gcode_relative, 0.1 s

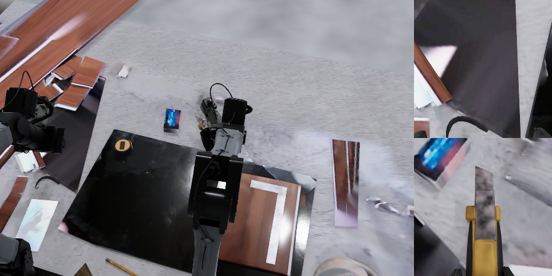R 532 -100 74, 48 48 -74, 69 -72 -2, 31. L 327 312 139, 44 13 -89, 25 -97 -1, 82. Camera -194 -309 1035, 59 18 -79, 29 -96 0

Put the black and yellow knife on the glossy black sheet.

T1 G91 G1 X-11.3 Y2.0 Z0.2 A-0.1 B0.4 C-2.1 S0.0
T2 G91 G1 X0.0 Y0.0 Z0.0 A0.0 B0.0 C0.0 S82.1
